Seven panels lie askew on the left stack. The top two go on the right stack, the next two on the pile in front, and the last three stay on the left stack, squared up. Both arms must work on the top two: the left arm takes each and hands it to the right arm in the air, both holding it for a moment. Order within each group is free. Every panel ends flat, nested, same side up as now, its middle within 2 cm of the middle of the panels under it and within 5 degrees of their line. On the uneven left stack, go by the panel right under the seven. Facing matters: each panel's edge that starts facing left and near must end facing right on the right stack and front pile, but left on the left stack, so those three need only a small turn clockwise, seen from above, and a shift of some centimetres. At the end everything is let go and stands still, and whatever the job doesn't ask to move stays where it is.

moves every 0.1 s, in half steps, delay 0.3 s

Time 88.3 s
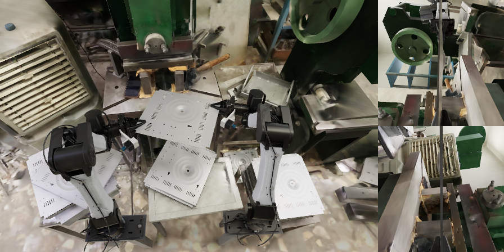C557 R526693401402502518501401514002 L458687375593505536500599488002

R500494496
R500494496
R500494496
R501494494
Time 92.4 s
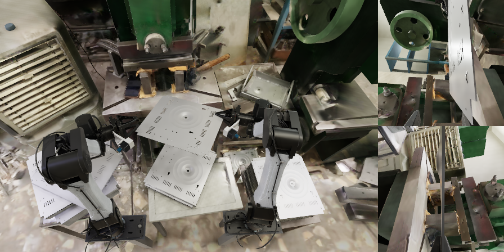C557 R532695389405506530501402522002 L450686374585508552502598482043

R488510459519508486499 L498524500458466496500
R478516452522506484499 L502522498460466496500
R472524431520506482499 L505516490460462496500
R475518449522502482498 L509512491465472493500
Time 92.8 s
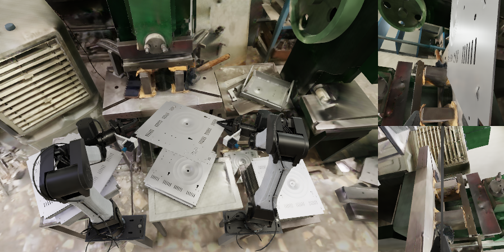C557 R533697380407509536501403526002 L449687373577516562503596471044

R462524450526502476498 L511502491469474493500
R451532445531502471498 L515496491473474491500
R444540438533502465498 L519492488473472491500
R426540449543504454498 L524484484475472490500
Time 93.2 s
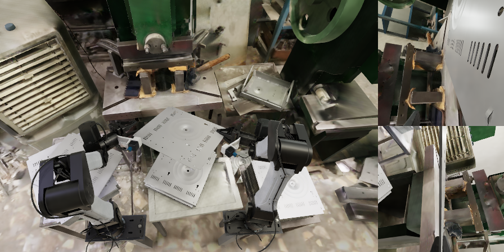C557 R532700371410514541500405532003 L448690372565527571505592461044

R415540464549506444500 L525476488479472488500
R403530487558514439495 L525472490483478484500
R403524503560520435493 L524470496488482483500
R409512508556524441491 L515464507496486484500
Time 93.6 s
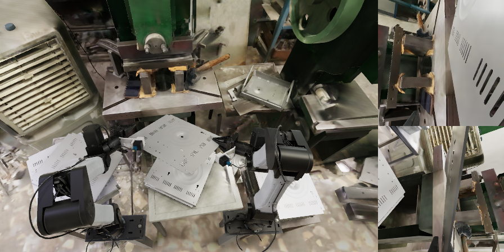C557 R525703361414522546495407535009 L447692369549539577508587451045

R417508506547528444490 L515458513501490484500
R448526495533520451490 L515456515505494484500
R454532482518524456491 L521456514505498484500
R448530471512526459491 L527456513506502482500
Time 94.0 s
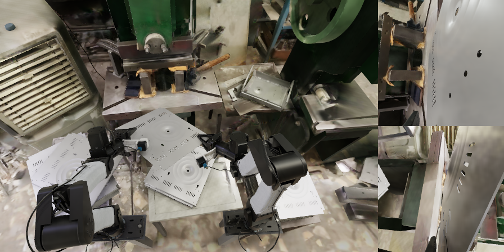C557 R511698364425523562485403518011 L447694366544545577511583445045

R450528455506536462491 L527456513506504482500
R451526441501538466492 L535458509506508480500
R465534426493538469494 L550454507506514476500
R472542417489538469500 L566452502506522474500
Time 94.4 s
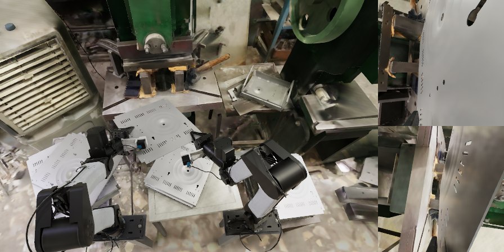C557 R504692364444520580485402514007 L443694367536547581513583446046

R484552410485536472500 L574450501509526473506
R489554407484534474500 L576448499509528473500
R496554409486532477497 L576448499509528473500
R504550414488532477497 L577448497507530472500
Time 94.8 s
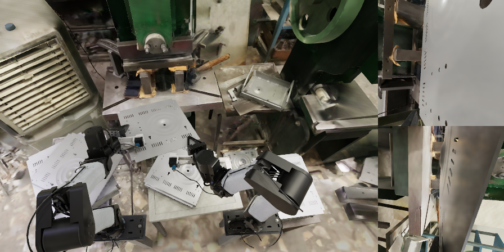C557 R503691354469522593493402521005 L439693369530545584513585450048

R511548423494528477497 L577452497506530474500
R516546431498528480497 L575456495504528474500
R518550439500524482497 L569456496504526474500
R515552447501522484497 L558456497502522474500
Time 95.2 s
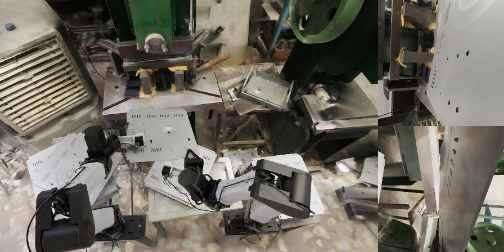C557 R503694341488525596505403525005 L441690370532542585511587453048

R514558455502518482497 L554456499502520474500
R516562459502516482497 L548456501502518476500
R519572466500516478497 L546458500500514476500
R525578468498516474497 L542458500500512476500
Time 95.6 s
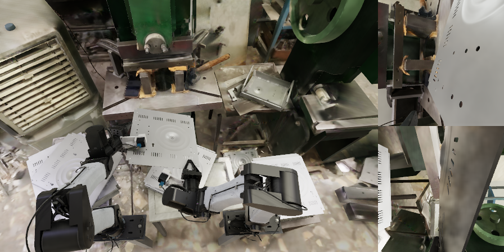C557 R503698334498523597515404523005 L443689369536540584508588454049

R537586469495518467497 L540460500498512474500
R549590472492520459497 L540462500498510474500
R563590476491520449497 L540462502498510474500
R574584481489520441497 L538460502498510474500
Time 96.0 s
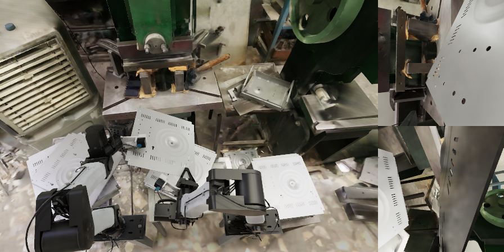C557 R500706329505520598532407518005 L444688369538539584507589455050

R582568486486518430497 L534460503500508476500
R585560492483516422497 L528456507502506476500
R585556496482514416497 L521452508504506478500
R500500500500500500497 L500500500500500500500
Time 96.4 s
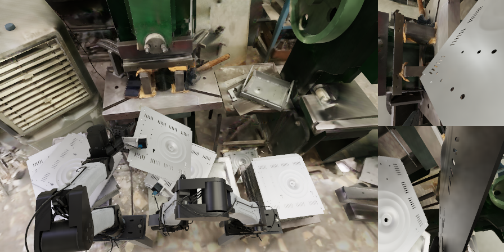C557 R496716326508518598548413512005 L447689369540541582507588453045

R500500500500500500497 L500500500
hold
R506502505501500484497 L500500500497498494500
R508500503502498478498 L500504498495496491500
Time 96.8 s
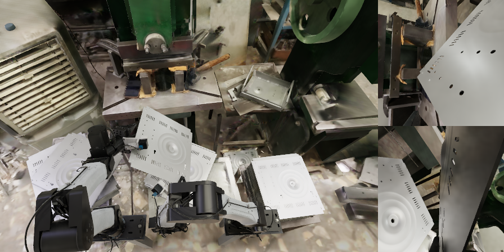C557 R496719325510518598553416510004 L447689368541541581506588452045

R508500503502496476498 L500504498493496491500
R499488506512492479499 L505514492487496491500
R489480511519488490499 L501528490481494490500
R483474512522488496499 L499534492479494490500
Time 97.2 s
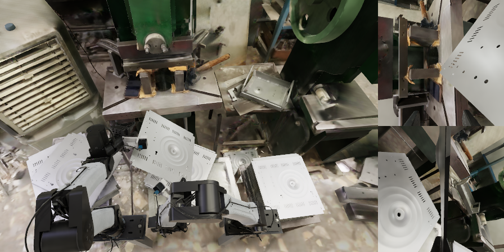C557 R498722324515526595553416515002 L447685369542536583503591459044

R479474512522488500499 L499536492479492490500
R479474512522488502499 L497536492477492490500
R479472512524488502499 L497538492477492492500
R479472514524488502499 L495540491477492492500
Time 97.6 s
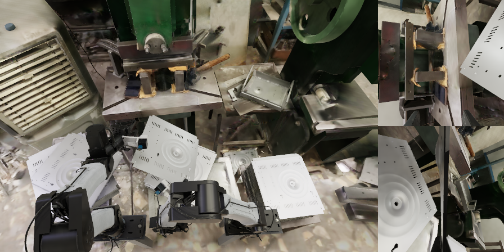C557 R500723324516528595549414517002 L448684369543534583502592461044

R479472512524488502499 L495540491477490492500
R477472512524488502499 L495540491477490492500
R477472512524488502499 L497530494482494494500
R477472514524488504499 L498510498494498497500
R477472514524488504499 L500500500500500500500
R477472514524488504499 L498506500
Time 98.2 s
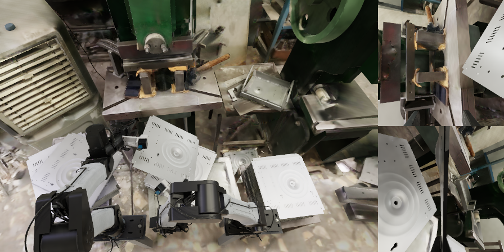C557 R500723324516528595548414517002 L448684369543534583502592461044

R477472512524488504499 L496518498490496497500
R475472512524488504499 L494530495482494494500
R475472512524488504499 L494534495480492494500
R477472514524488504499 L492536495478492494500
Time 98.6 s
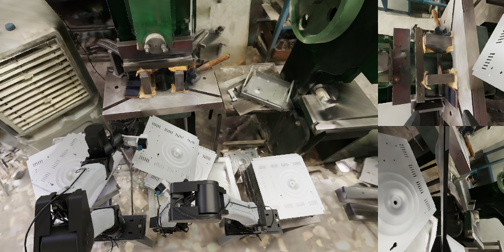C557 R500723324516528595547414517002 L449680370545528585499595469044

R477472514524488506499 L492536495478492494500
R475472512524488506499 L492536495478492494500
R475472512524488506499 L492536495478492494500
R475472512524488506499 L492536495478492494500
R477472514524488506499 L492536495480492494500
R477472514524488506499 L492534495480492494500
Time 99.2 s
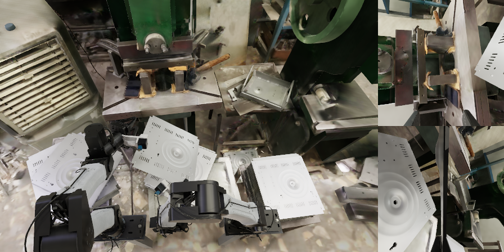C557 R500723324517528595547413517002 L449679370546528585498595470044

R475472514524488506499 L492534495480492494500
R475472512524488506499 L492534495480492494500
R475472512524488506499 L492534495480492494500
R475472512524488506499 L492534495480492494500
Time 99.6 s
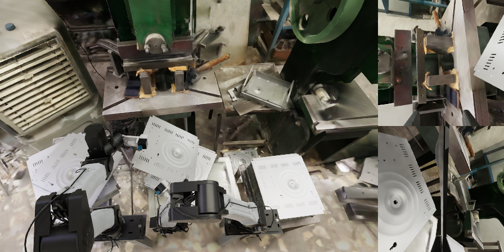C557 R500723324516528595547413517002 L449680370546528584498595469044

R477472512524488506499 L492530497482492494500
R477472514524488506499 L492524497486492495500
R477472514524488506499 L494518499490494497500
R477472514524488506499 L496514500492496497500
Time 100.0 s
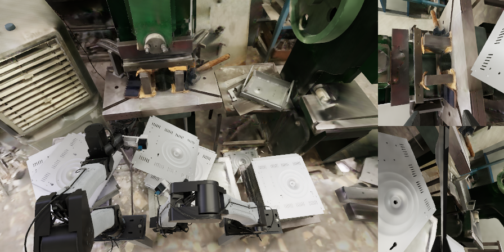C557 R500723324516528595547413517002 L449681370545530584500594466044

R475472512524488506499 L496514500494498497500
R475472512524488506499 L498512500494498499500
R475472512524488506499 L498512500
R475472512524488506499 L500510500
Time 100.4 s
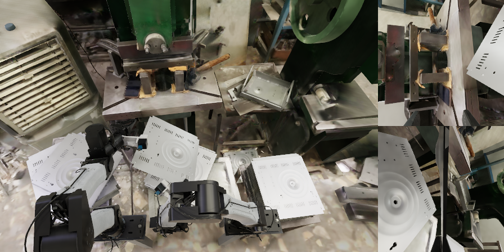C557 R500723324516528595547413517002 L449682369544532584501593464044

R475472512524488506499 L498508502
R475472512524488506499 L498508502
R475472512524488506499 L498508502
R475470512524488506499 L498508502
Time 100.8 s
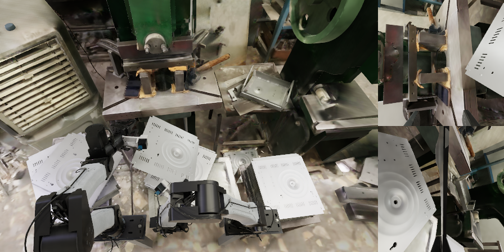C557 R500723324516528595547413517002 L449683369544533583502593463044

R477470510522488506499 L498508502
R481470508520488504499 L498508502
R483472508518490502499 L498506502
R483472508518490502499 L498506502
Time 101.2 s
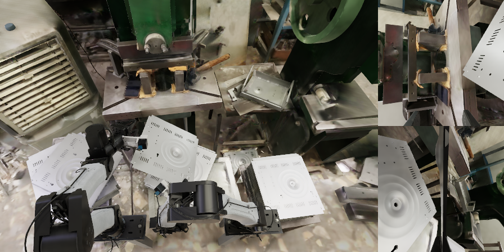C557 R499723324515526595548414515002 L449683369544533583502593463044

R483474508518490502499
R483474508518490502499
R483474508518490502499
R487480507512492499499
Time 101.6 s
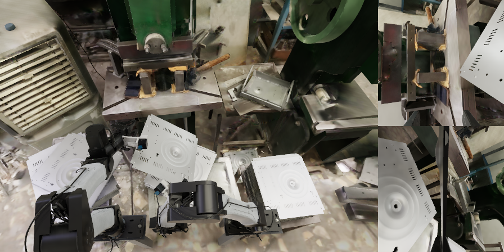C557 R499723324515525596549414515002 L448684369544534583502592462044

R496492502504496498499
R500498500500500498499
hold
R498496502
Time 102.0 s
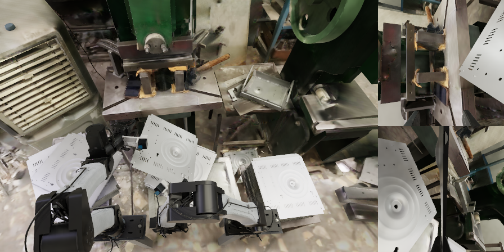C557 R499723324515525596549414515002 L448684369544534583502592461044

R496492504
R494490503506496499499
R494490503506496499499
R494488503506496497499
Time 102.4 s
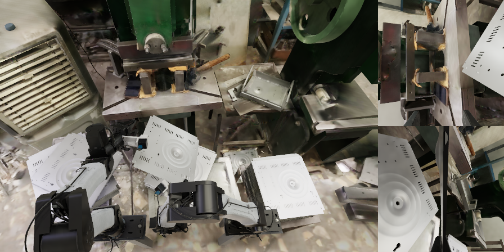C557 R500724324517528595549415516002 L448684369543534583502592461044

R494488503506496499499
R494488503506494497499
R496488504506494497499
R495488506506494497499
R495488506506496497499
